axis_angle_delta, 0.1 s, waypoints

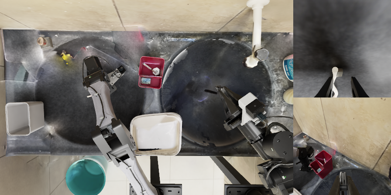R 418 15 279, 78 55 -29, 57 -82 -4, 12. L 430 421 -149, -11 10 -99, -74 -67 1, 30. Camera 436 214 873, -6 1 -100, 0 -100 -1

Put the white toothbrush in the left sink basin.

right position: 0.0 0.0 0.0; rotation: -0.01 -0.14 0.99 0.2; gripper: 0.7
left position: 0.1 -0.4 1.9; rotation: -0.75 0.46 0.49 0.5; gripper: 3.0
